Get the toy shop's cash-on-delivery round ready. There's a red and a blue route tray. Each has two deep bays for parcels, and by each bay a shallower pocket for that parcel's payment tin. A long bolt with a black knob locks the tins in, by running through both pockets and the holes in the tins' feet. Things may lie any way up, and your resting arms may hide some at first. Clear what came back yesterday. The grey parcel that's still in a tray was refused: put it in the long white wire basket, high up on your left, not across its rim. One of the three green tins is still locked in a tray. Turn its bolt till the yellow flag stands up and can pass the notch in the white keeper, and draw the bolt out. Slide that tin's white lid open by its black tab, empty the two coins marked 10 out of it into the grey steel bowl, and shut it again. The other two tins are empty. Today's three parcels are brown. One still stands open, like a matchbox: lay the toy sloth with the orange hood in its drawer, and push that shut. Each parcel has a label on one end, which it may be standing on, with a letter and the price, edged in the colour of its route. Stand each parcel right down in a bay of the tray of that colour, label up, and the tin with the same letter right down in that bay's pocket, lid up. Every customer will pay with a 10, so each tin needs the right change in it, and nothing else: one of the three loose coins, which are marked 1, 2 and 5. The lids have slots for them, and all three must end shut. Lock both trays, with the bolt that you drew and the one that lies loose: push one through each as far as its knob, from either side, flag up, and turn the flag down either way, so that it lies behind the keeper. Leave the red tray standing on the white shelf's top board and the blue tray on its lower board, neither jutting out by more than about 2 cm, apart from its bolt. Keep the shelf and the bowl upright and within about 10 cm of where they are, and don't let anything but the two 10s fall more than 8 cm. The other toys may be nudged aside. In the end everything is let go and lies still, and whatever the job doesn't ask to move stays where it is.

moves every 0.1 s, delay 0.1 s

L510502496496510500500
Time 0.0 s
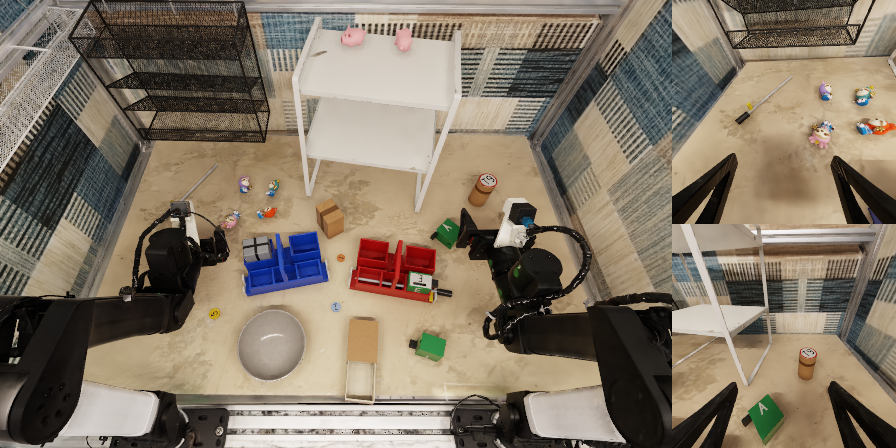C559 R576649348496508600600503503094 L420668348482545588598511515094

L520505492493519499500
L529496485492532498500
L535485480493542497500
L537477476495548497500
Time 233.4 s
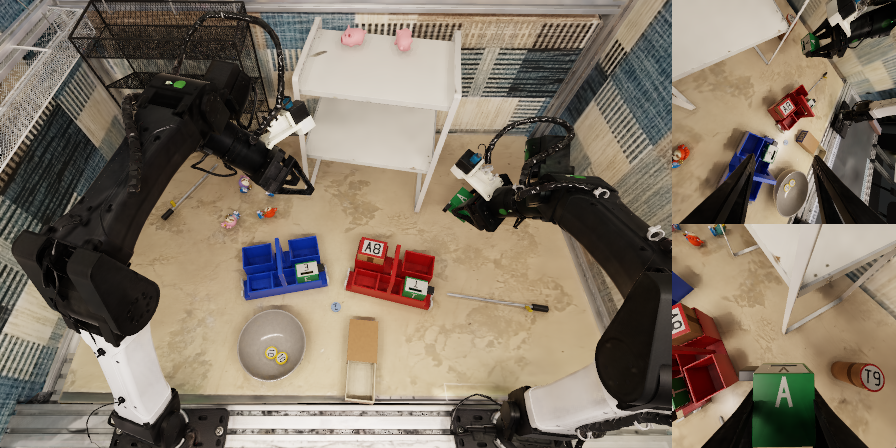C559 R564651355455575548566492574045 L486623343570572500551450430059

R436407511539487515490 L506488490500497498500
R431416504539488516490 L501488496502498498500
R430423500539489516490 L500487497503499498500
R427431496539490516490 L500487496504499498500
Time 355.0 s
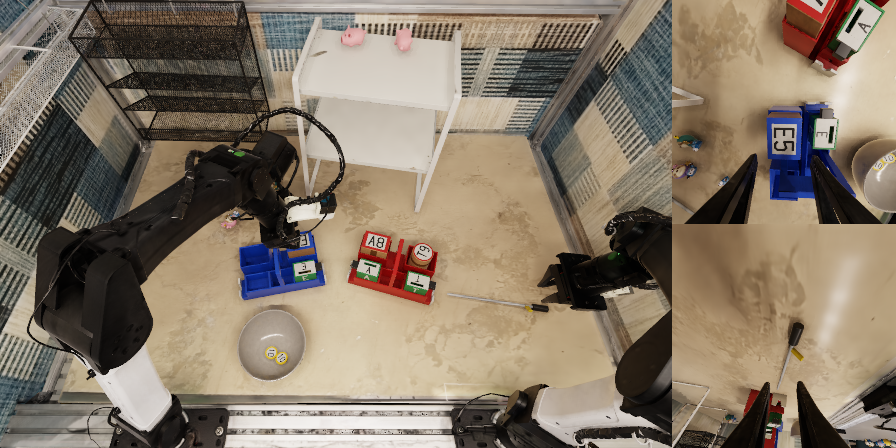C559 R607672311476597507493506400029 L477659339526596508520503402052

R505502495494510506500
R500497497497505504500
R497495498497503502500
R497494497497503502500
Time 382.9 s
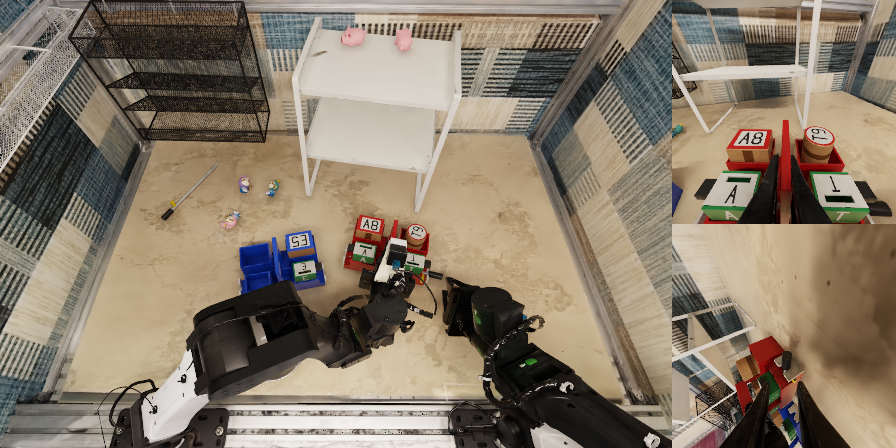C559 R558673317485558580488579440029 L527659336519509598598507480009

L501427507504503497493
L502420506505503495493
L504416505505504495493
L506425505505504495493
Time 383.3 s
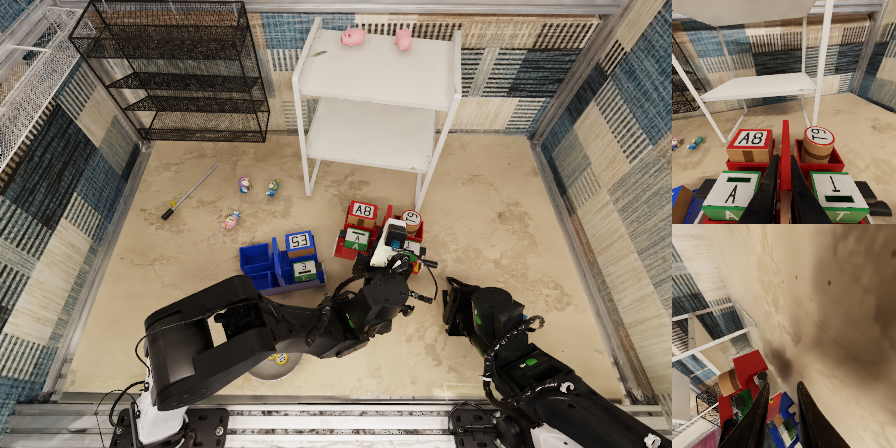C559 R558673317485558580488579440029 L524648337517512598598512481009

L505411507506504492493
L507420506507504490493
L505410506507504490493
L506421504508504490493
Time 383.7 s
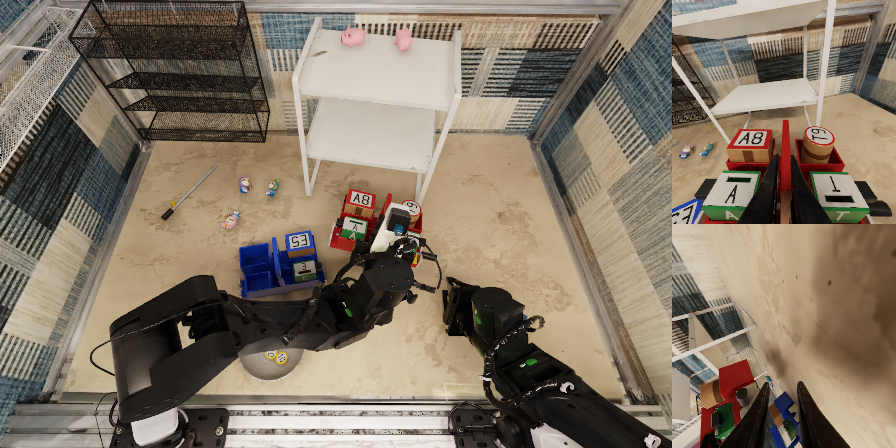C559 R558673317485558580488579440029 L523638339516514598597514482009

L503409505507504490493
L503418504508504489493
L504426503508504489493
L501415503508503489493
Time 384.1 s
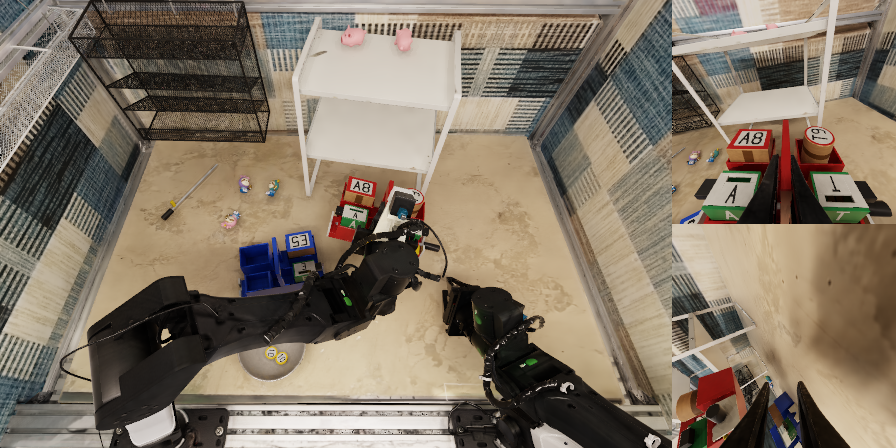C559 R558673317485558580488579440029 L523630340516514598597513482009

L503423502508504490493
L502425502508504489493
L498410503509504487493
L498417503509503488493
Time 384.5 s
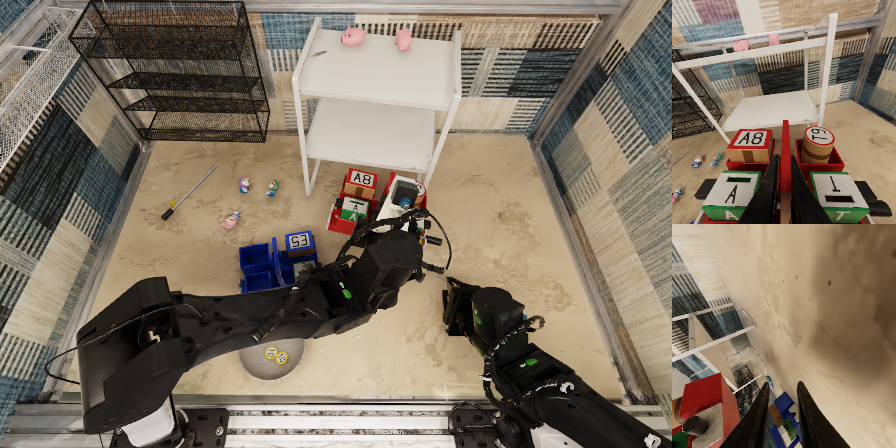C559 R558673317485558580488579440029 L523625341516516597597515481009

L499421502509503487493
L496409502509504486493
L497418501509504488493
L497422501509504487493
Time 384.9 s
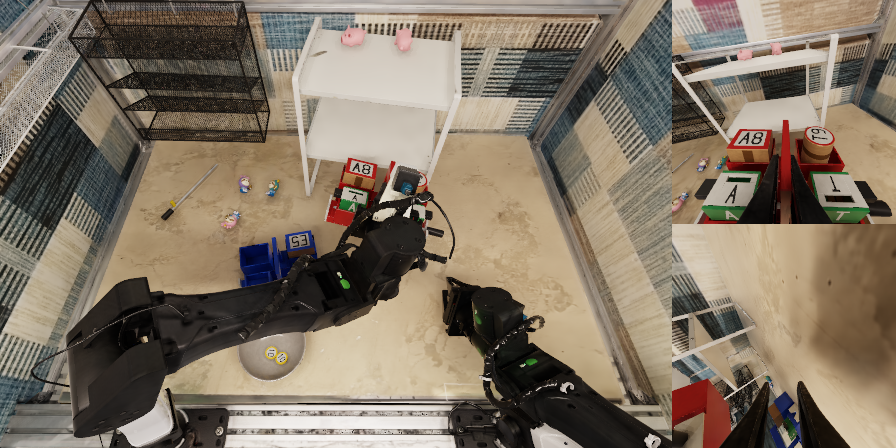C559 R558673317485558580488579440029 L523618342516516597597515482009

L490412503509504486493
L491419502509504487493
L493422502509504487493
L495428498510504487493
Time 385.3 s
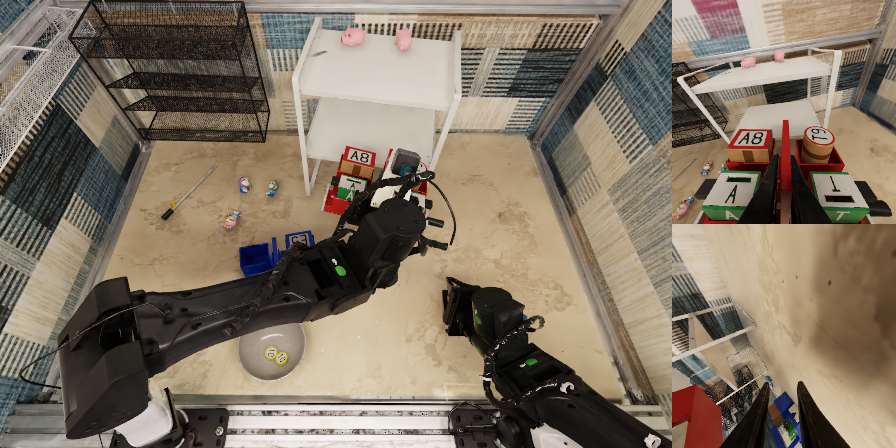C559 R558673317485558580488579440029 L520613344515516598597515482009

L491418501510505487493
L492420501510505487493
L492420500510504486493
L493423497511504485493
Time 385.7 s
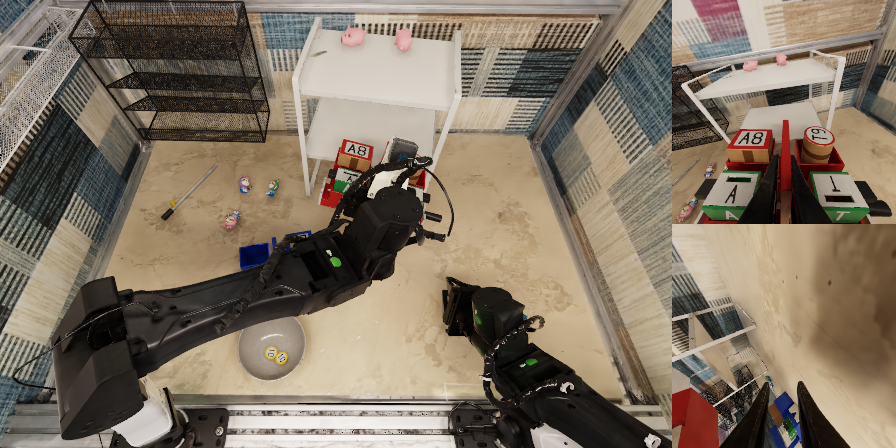C559 R558673317485558580488579440029 L520611346516517597597515482009

L496429495511504486493
L487418501510504486493
L487418502510504486493
L487423501510503486493
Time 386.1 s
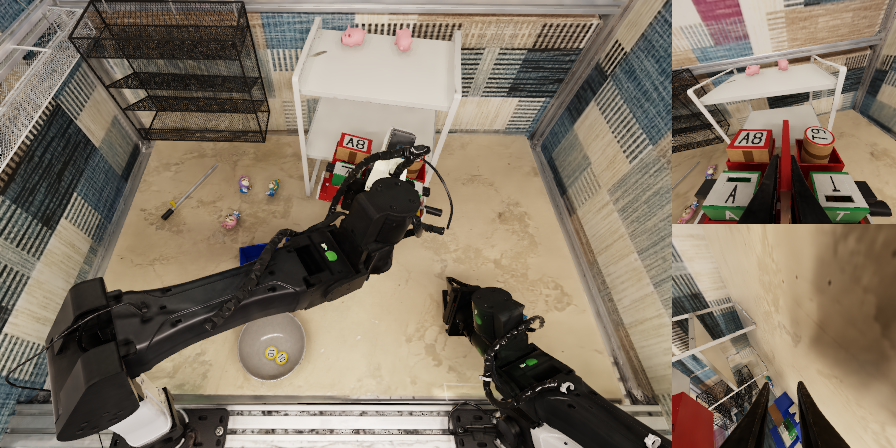C559 R558673317485558580488579440029 L518604347517516597597513481009

L480422504510502488493
L477424507508502491493
L472419513508502491493
L476427507508502491493
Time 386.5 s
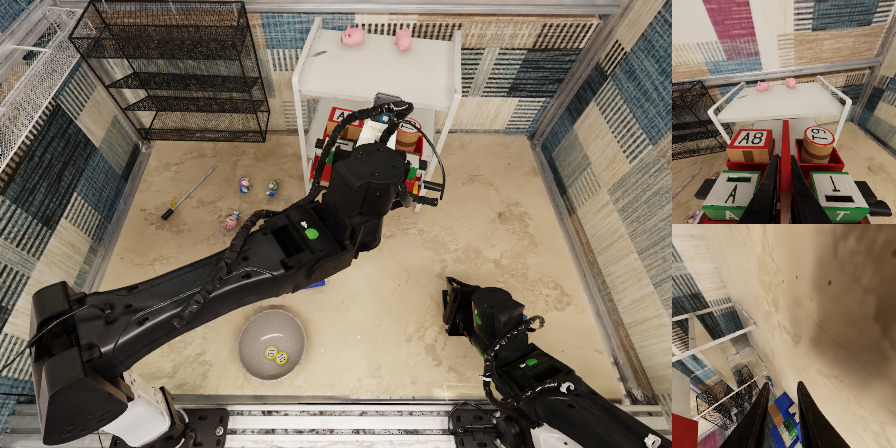C559 R558673317485558580488579440029 L514594350516514598598509482009

L480431502510502490493
L485436497510502490493
L491444495510503491493
L494448494510503491493
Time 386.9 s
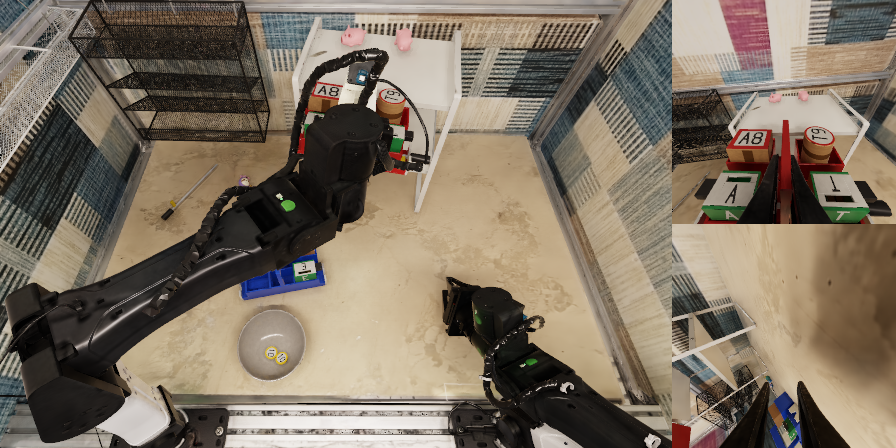C559 R558673317485558580488579440029 L508585354514512598599507485009

L495453493509504492493
L495454494509503492493
L495454494509503492493
L494452494510503491493
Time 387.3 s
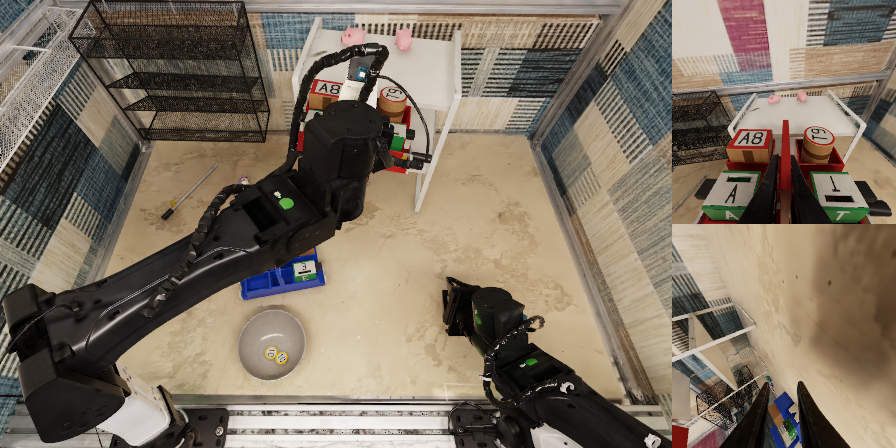C559 R558673317485558580488579440029 L508585354515512598599507484009

L494456494509503491493
L494465495508502493493
L496476496506501494493
L499489499503500497493
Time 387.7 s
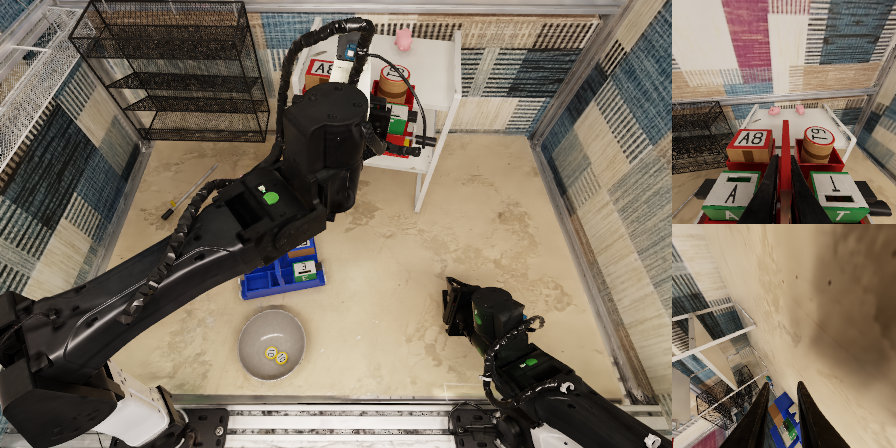C559 R558673317485558580488579440029 L506573353517503599599502483009

L503500501
L504507502
L504509502
L504509502
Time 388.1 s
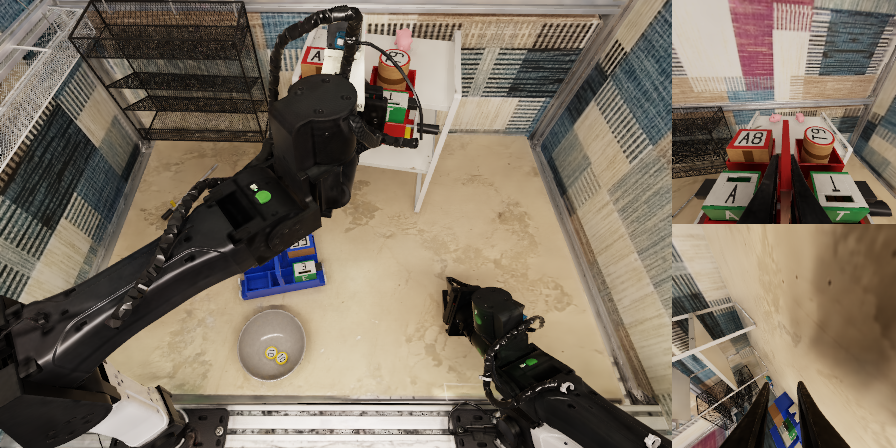C559 R558673317485558580488579441029 L506571352517501599599500483009

L504509502
L504508502
L504508502
L504508502
L504508502
L504508502
L503507502
L502506501
L500503501
hold
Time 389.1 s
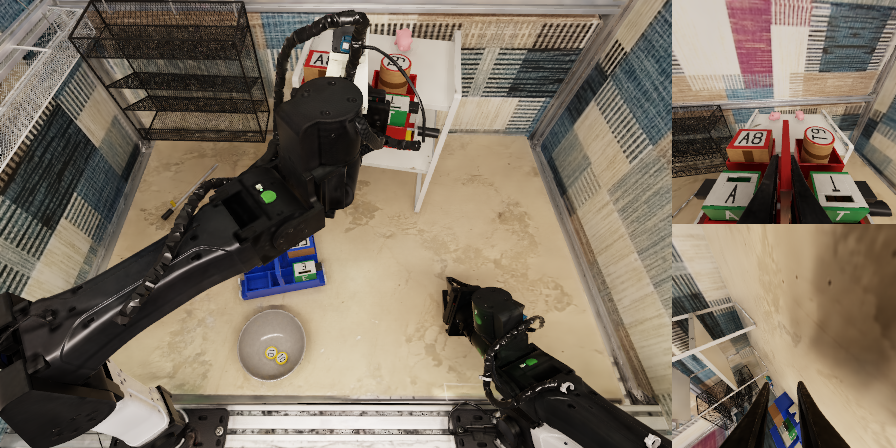C559 R558673317485558580488579440029 L507573353517503599599501483009

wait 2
L502500503
L504501507500501500493
L508501517
L510501526500502500493
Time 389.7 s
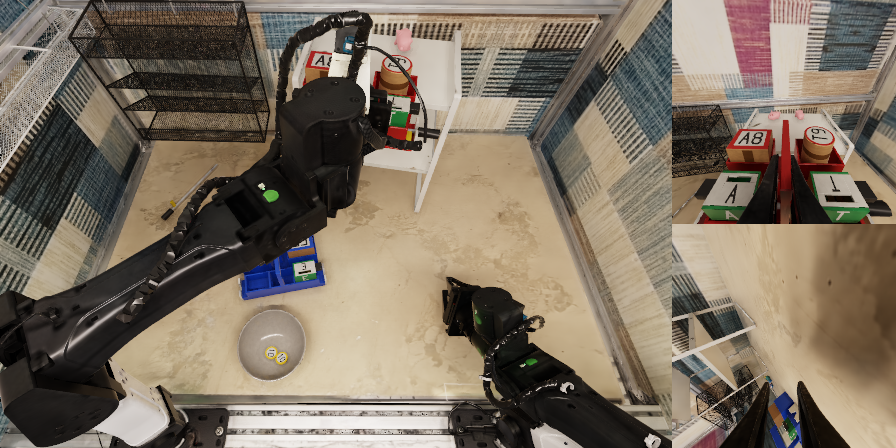C559 R558673317485558580488579440029 L508574354517503598599502483009

L510501534
L510501536
L509501536499502500493
L510499536
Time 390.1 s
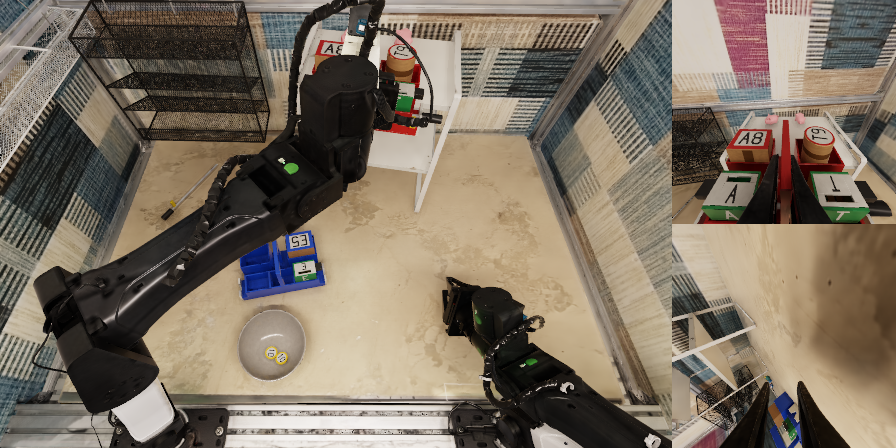C559 R558673317485558580488579441029 L511576365517504599599502483009

L508499535
L507499534
L504499522
L503498519
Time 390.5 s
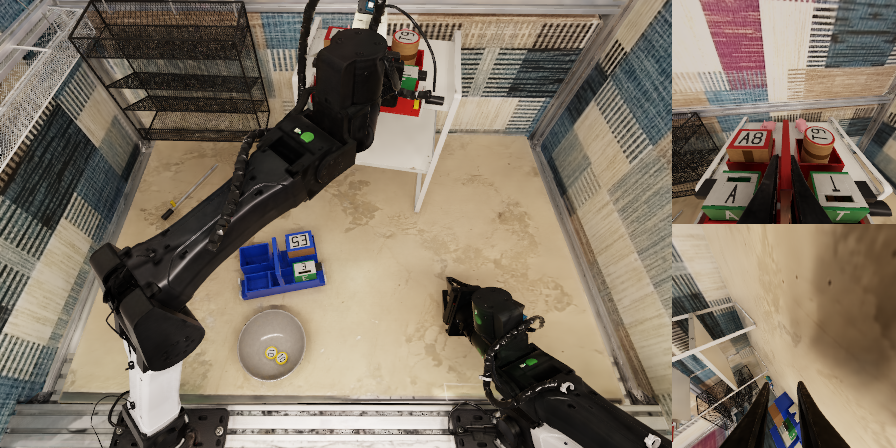C559 R558673317485558580488579441029 L513577377517505598599502483009

L502496517
L503495516501501500493
L501497517501500499493
L500498514
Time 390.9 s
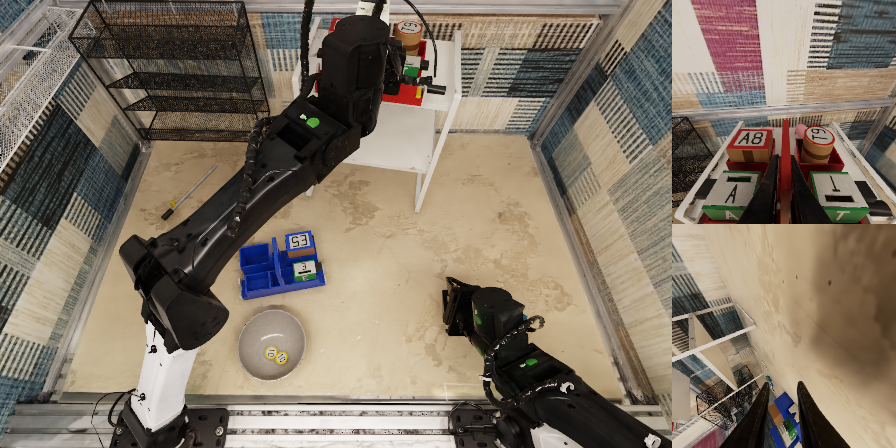C559 R558673317485558580488579441029 L515577384517505598598501482009

L499496511502500499493
L498496507503500498493
L498496504503500498493
L498499504503500498493
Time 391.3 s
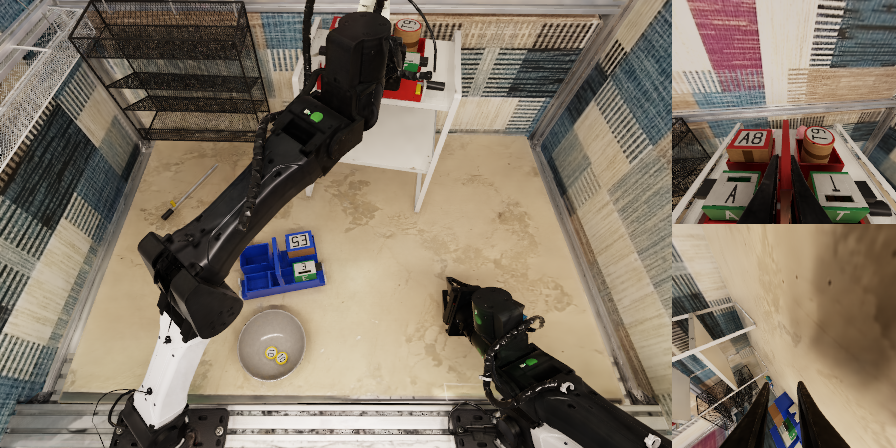C559 R558673317485558580488579441029 L515578387517505598598501483009

L499502503503500498493
L499502503503500498493
L497503501501500500493
L496505499
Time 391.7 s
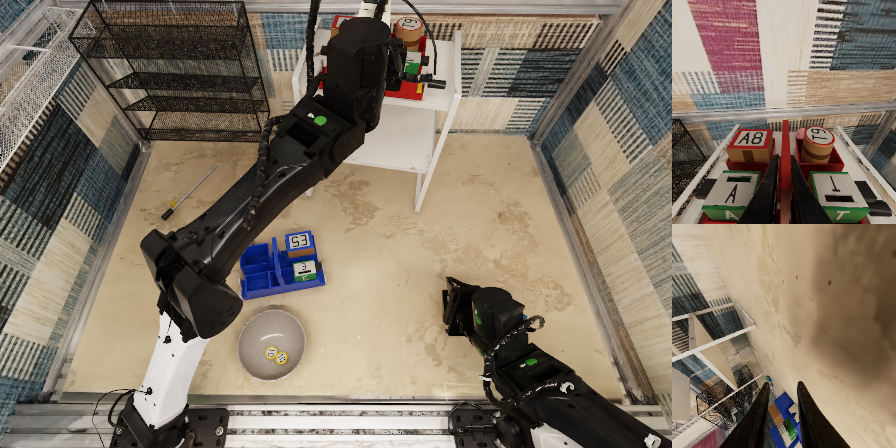C559 R558673317485558580488579441029 L516579388517501599599500483009

L496504499
L495504499
L496504499
L495504499
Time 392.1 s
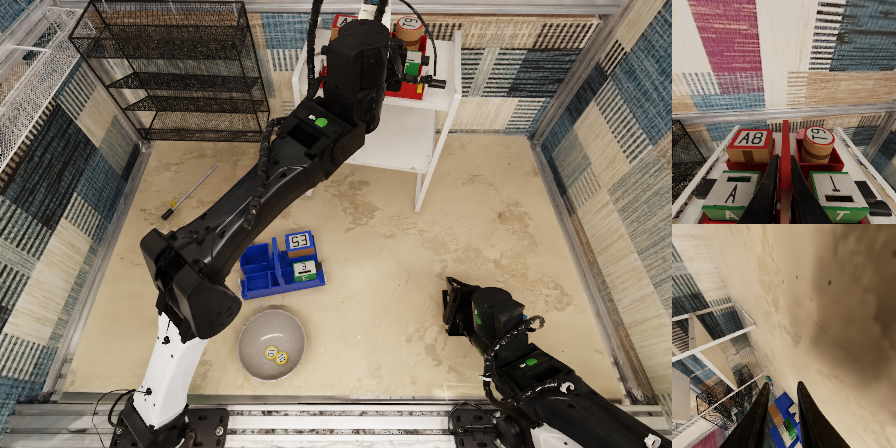C559 R558673317485558580488579441029 L516579388517500599599500483009

L495505499
L495504499
L496504499497500501493
L496504500497499501493
L496504500497499501493
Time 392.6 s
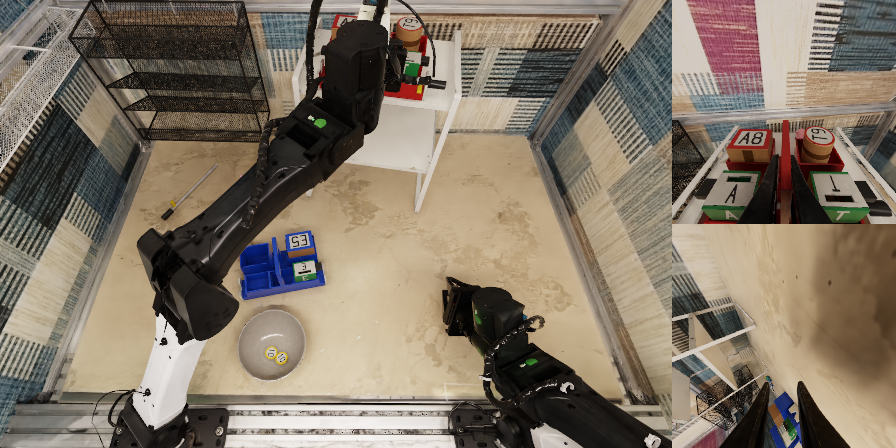C559 R558673317485558580488579441029 L516579388518500598598500482009

L496504500497499501493
L496504500
L497504500
L498504500
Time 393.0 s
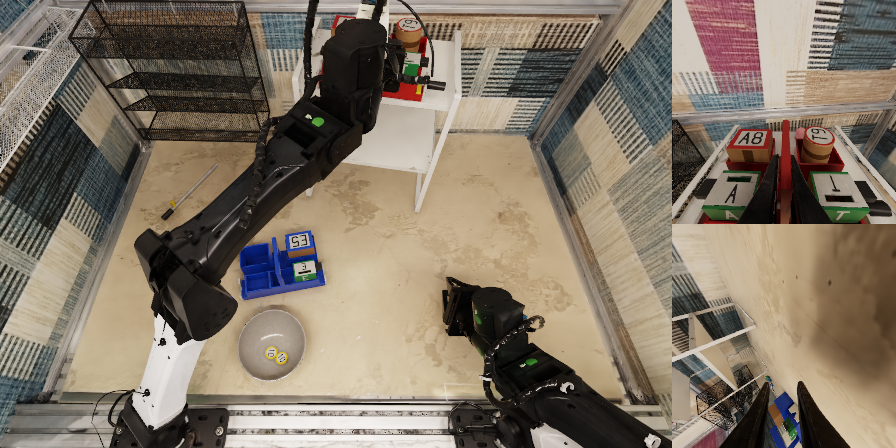C559 R558673317485558580488579441029 L515579387519501598598500481009

L498504500
L498504501
L499504501
L499504501
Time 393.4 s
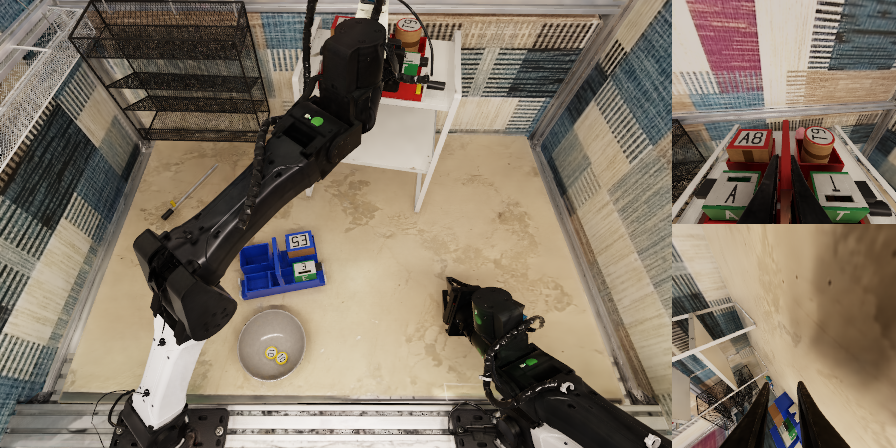C559 R558673317485558580488579441029 L515579387519502598598500481009

L499504501
L499504501
L499504501
L499504501
L499504501
L499504501499499500516
L499503501499499500516
L500503501500499501513
L506499499501502501500
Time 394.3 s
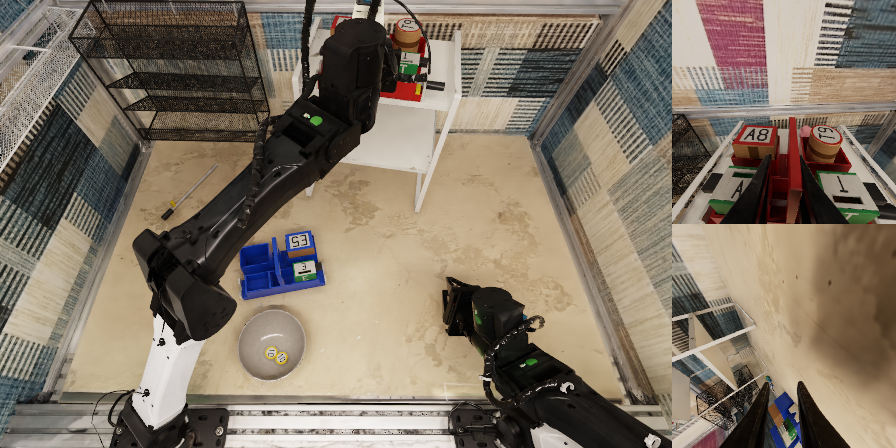C559 R558673317485558580488579441029 L513580388515504599599498485023

L505497496502502501500
L504494493503502500500
L501494484503502500500
L499493477504501499500
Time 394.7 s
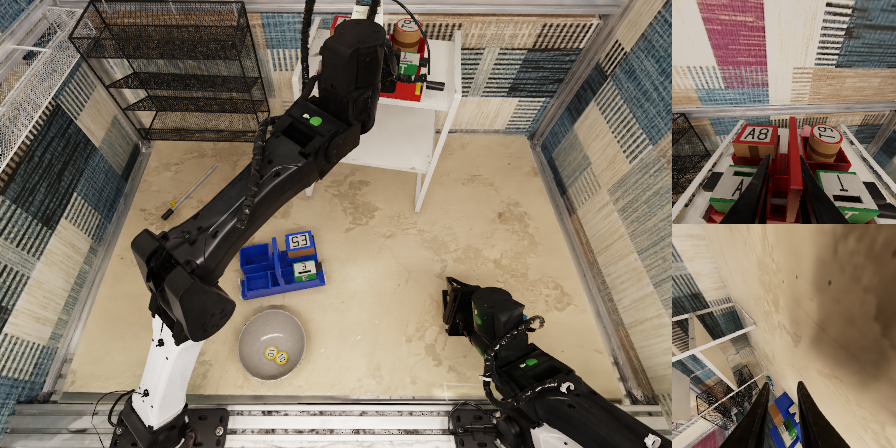C559 R558673317485558580488579441029 L513580387516504599599499484024

L497492467504501499500
L497490460504501498500
L492497457502502499500
L488504458500503500500
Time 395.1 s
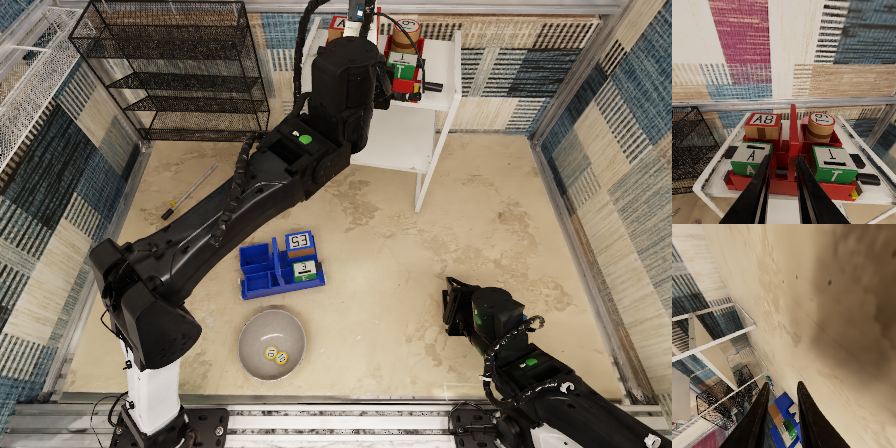C559 R558673317485558580488579441029 L509580375515505599599500485024

L480522468495508502500
L475536479492512503500
L468550489488514504500
L460558497486514505500
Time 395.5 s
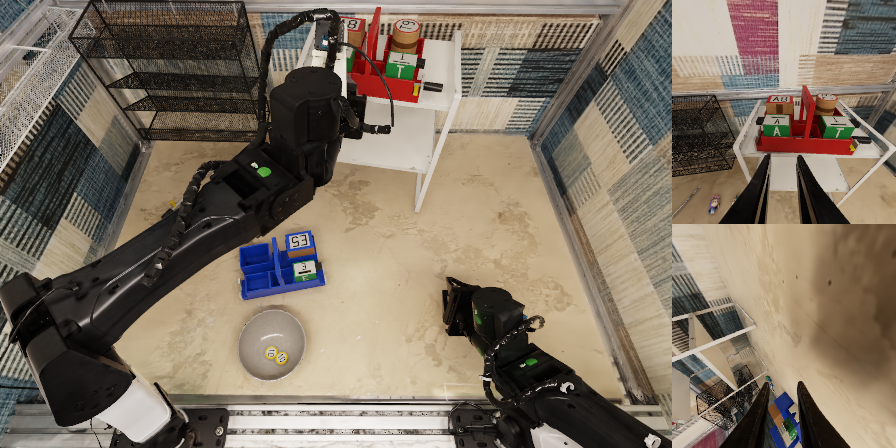C559 R558673317485558580488579441029 L496587365518513598598501482024

L459562498485515506500
L460564495484516507500
L462563494484517507500
L461563493484518507500
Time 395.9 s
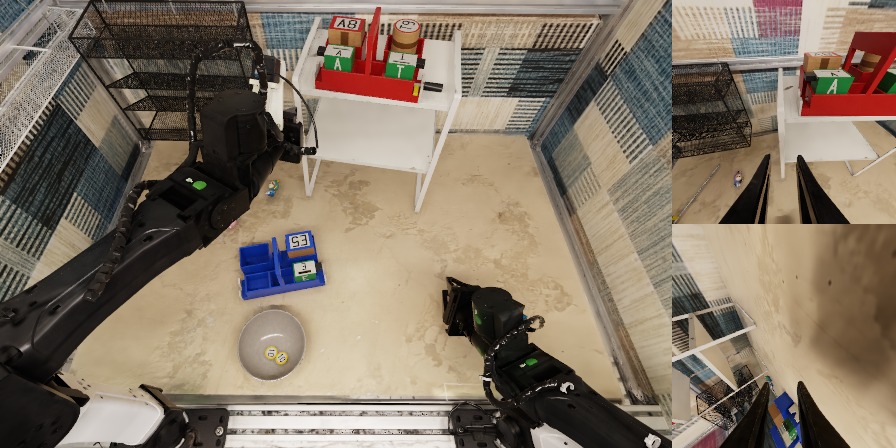C559 R558673317485558580488579441029 L474603366521529594597502478024

L460563493484518508500
L460564493484518508500
L460564493484518508505
L459565492484518508505
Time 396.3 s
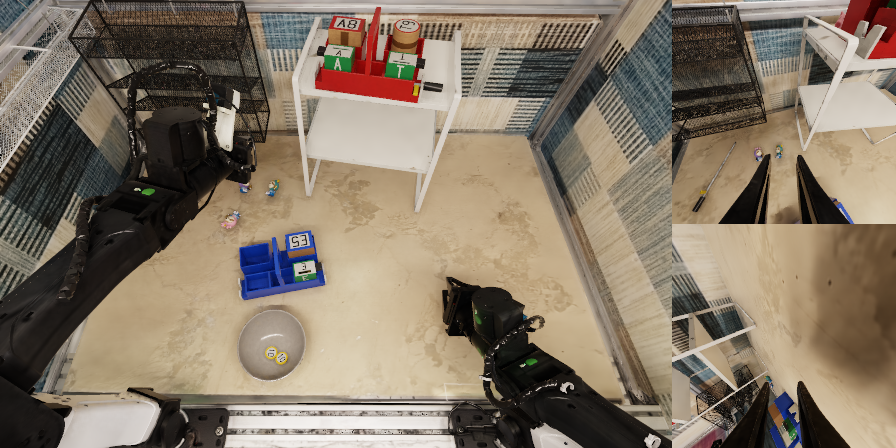C559 R558673317485558580488579441029 L453619365523545586596504472026

L458565492483518507500
L458567492483518507500
L457572494481518507500
L456579493479517506500
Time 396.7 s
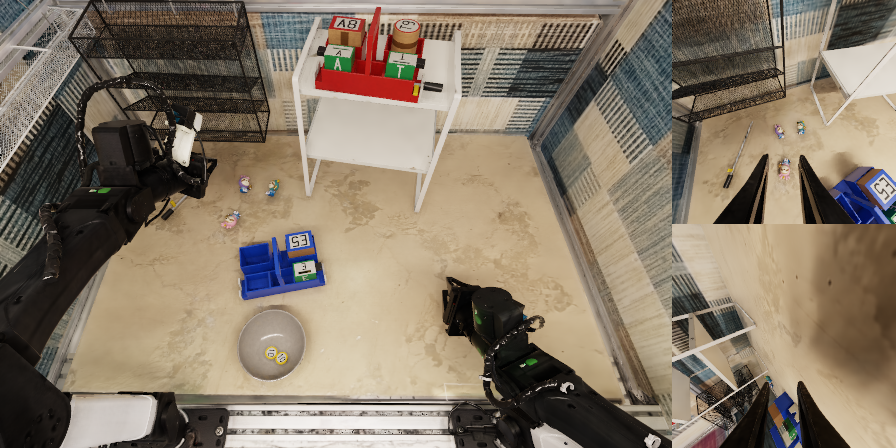C559 R558673317485558580488579441029 L434631364523556580594507468028

L455578493479517505500
L454568494482517504500
L453561496484516504500
L452561495484516503500
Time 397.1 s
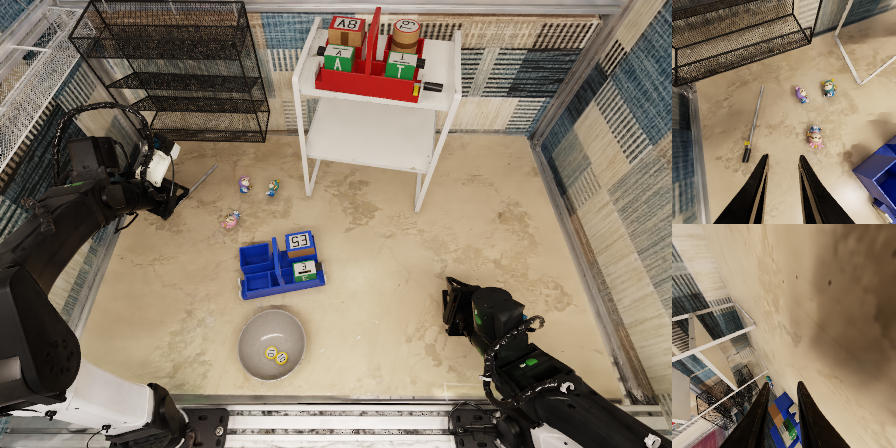C559 R558673317485558580488579441029 L409653362522574563592506461028

L455561495483514502500
L458561495484513500500
L472550497488510498500
L482540499491508496500
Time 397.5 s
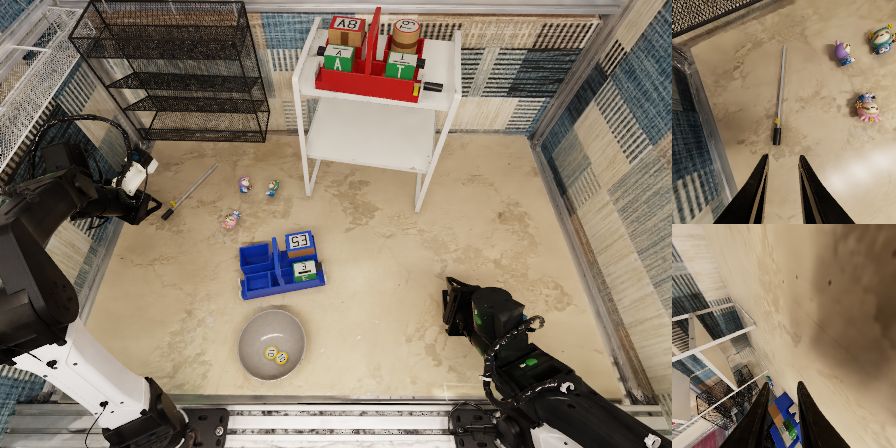C559 R558673317485558580488579441029 L389667363520584551590505456028

L498528499494507495500
L506521499496507495500
L511519497496506494500
L512520496496505494500
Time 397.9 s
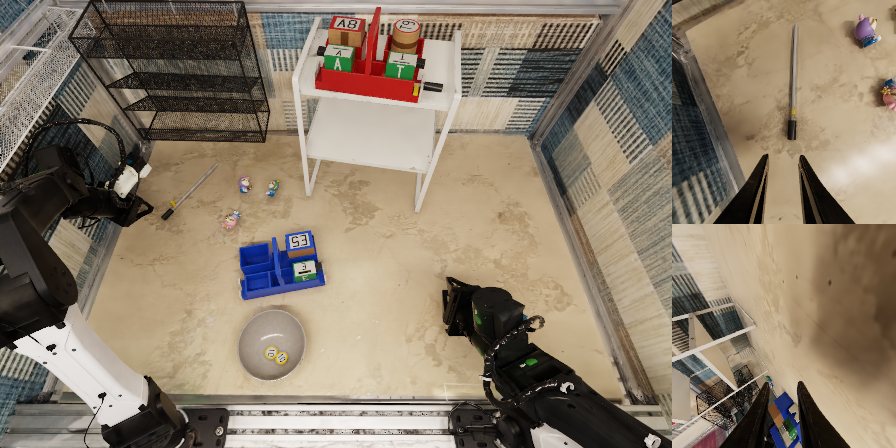C559 R558673317485558580488579441029 L386669364520585549589505455028

L512519497497505494500
L512520497497505494500
L511518497497504494500
L510512498498503495500
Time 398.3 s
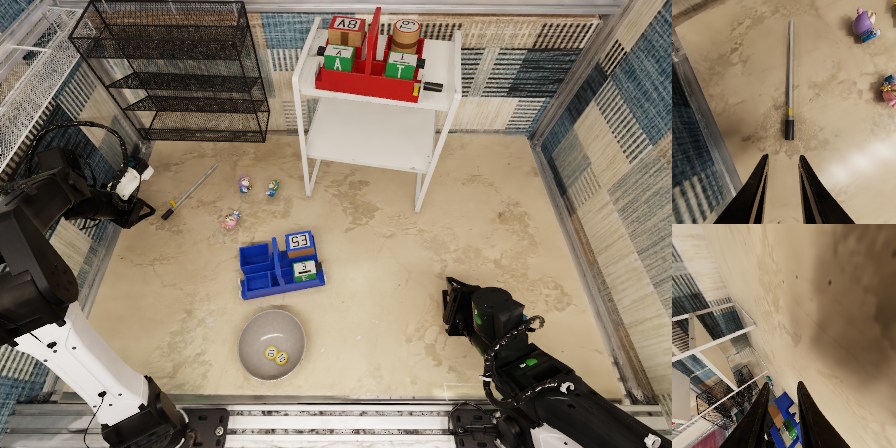C559 R558673317485558580488579441029 L387673363523585547588502452028

L507505499499502497500
L505500500
L503500500
hold
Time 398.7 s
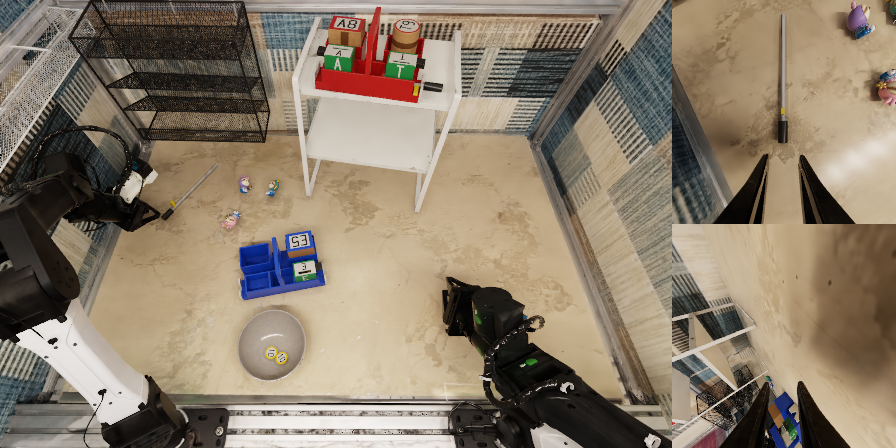C559 R558673317485558580488579441029 L388674363526585546587500451028

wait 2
L499502500
L498503501500499500500
L497506502
L497510504501498501500
L498514507
L499517509
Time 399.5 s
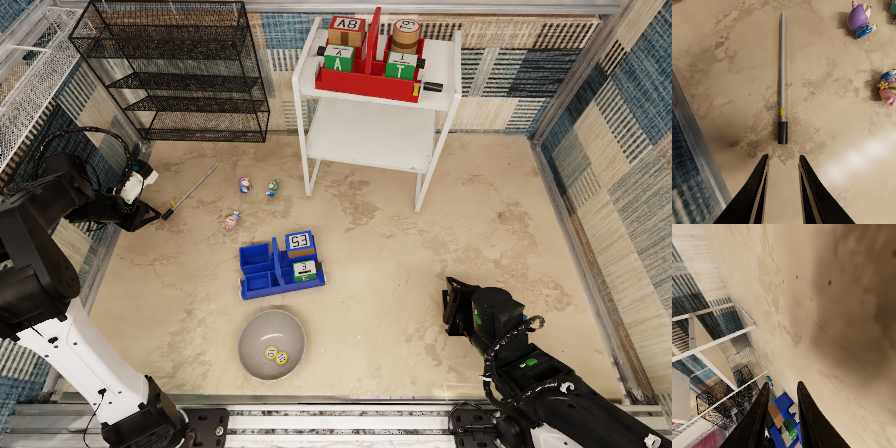C559 R558673317485558580488579441029 L388675363526585546587500451028

L501519510
L503519510
L502515508
L501512506
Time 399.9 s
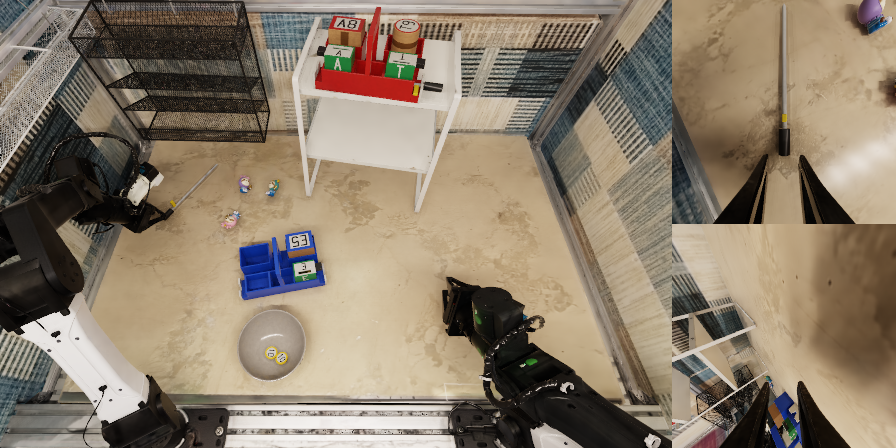C559 R558673317485558580488579441029 L390680366527585546587499451028

L499511505
L500512505
L501513505499498501500
L501514504
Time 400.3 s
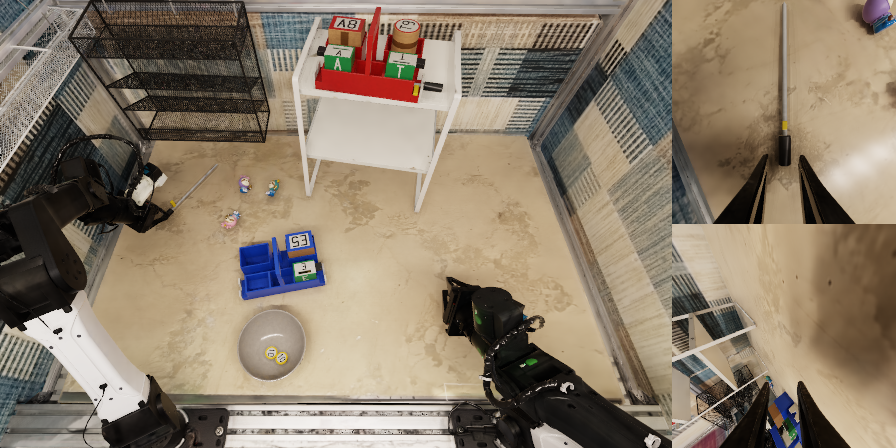C559 R558673317485558580488579441029 L390682367527584547587500451028

L500512502
L499510502499498501500
L498507502
L498506501
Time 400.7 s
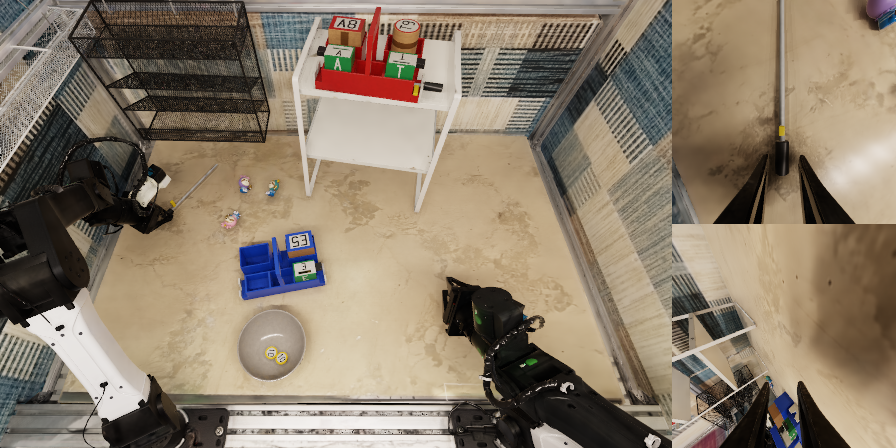C559 R558673317485558580488579441029 L391684367527584546587499451028

L498505501
L498504502
L498504502
L498504501
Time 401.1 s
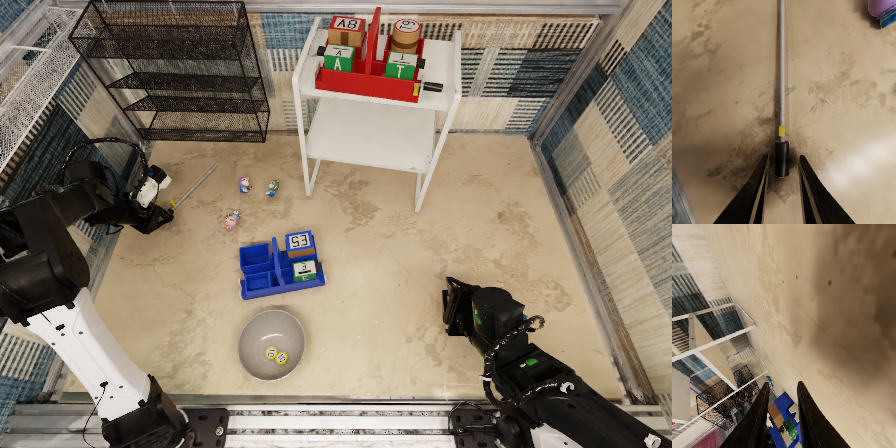C559 R558673317485558580488579441029 L391684367527584546587499451028

L498503500
L498502500
L499502499
hold
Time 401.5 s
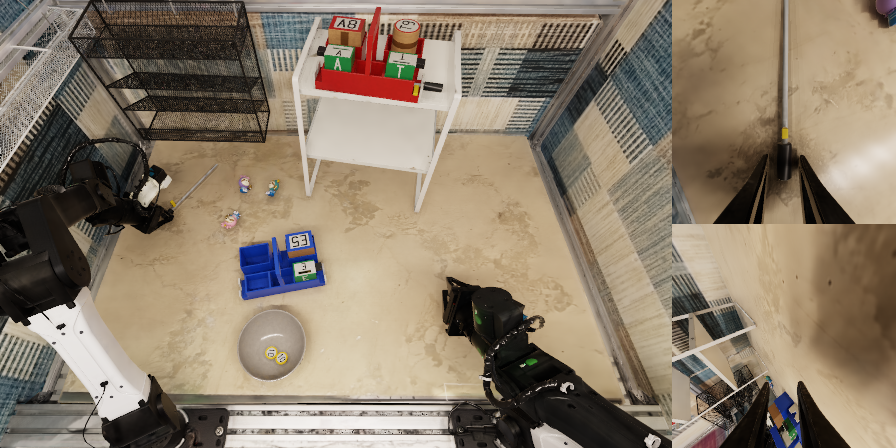C559 R558673317485558580488579441029 L390685368526585546588500452028

hold
hold
hold
hold
R501495505505500493500 L500500500500500500478
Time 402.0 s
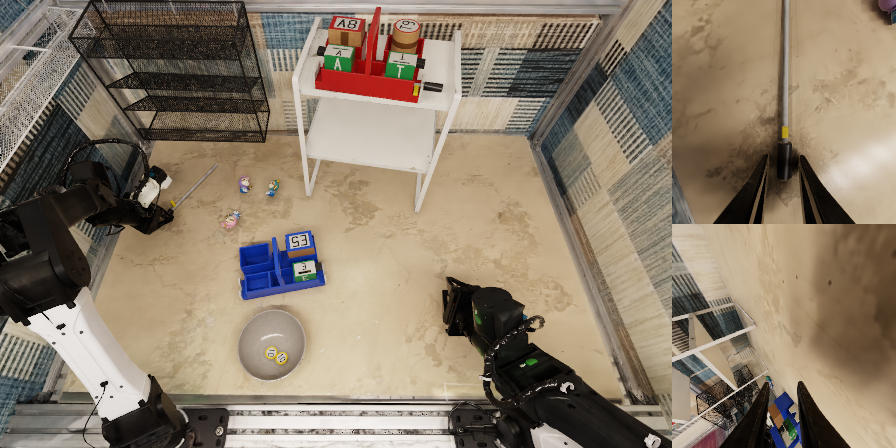C559 R558673317485558580488579441029 L390685367525585546588500452028

R502488509509500487500 L500500500500500500478
R494481515515497476500 L500500500500500500491
R486474519519495468500 L500500500500500500494
R473472521521492462500 L500500500500500500494
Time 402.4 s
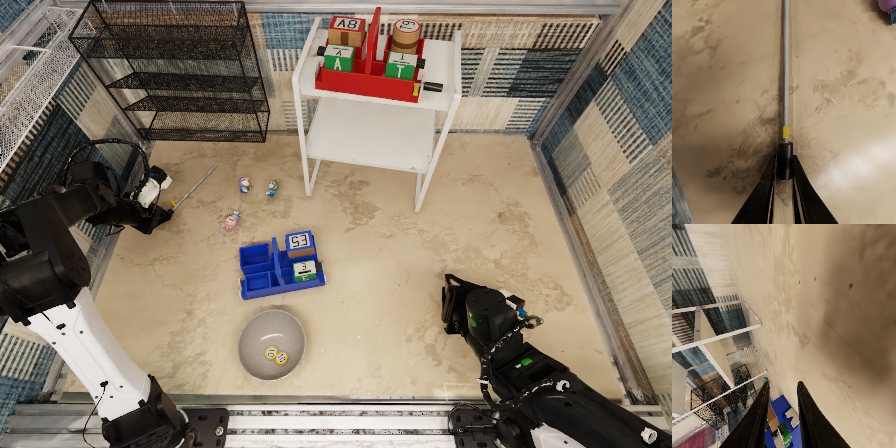C559 R555671319490553584505585447029 L390685367525585546588500452013

R466469523523492460500 L500500500500500500494
R457469520523491459500 L501495498499500499490
R450469518523490458500 L502491496498500499490
R443471511522490458500 L502485497
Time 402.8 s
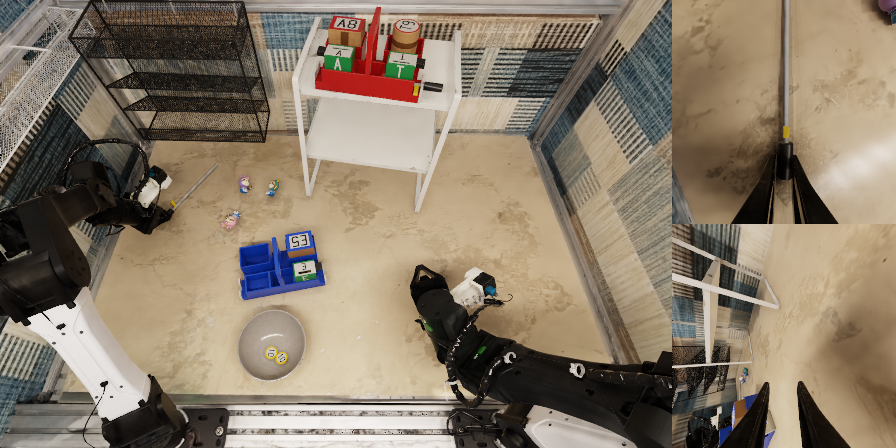C559 R539667324494541591548581466029 L390685367525585546588500452013

R439475506521490457500 L502478497
R436477498519491458500 L504475490499502499490
R435480493518491459500 L505473484500504500490
R436482486517492460493 L512466463499506499490
